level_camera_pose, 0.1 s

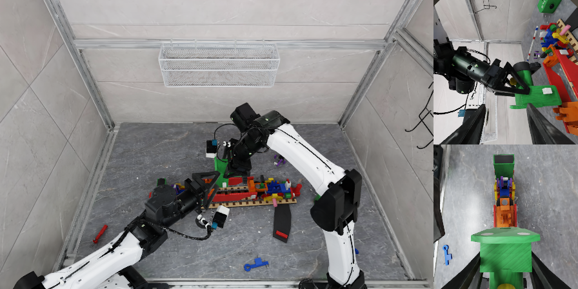R 36 673 460, -50 86 -2, -6 -1 100, 60. L 0 626 378, 74 10 67, -6 99 -9, 61. Camera 888, 1 77 64, 100 -1 0
R509668365450586498494499600060 L500657345574510567494599491061

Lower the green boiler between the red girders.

R509668364449586497494500600050
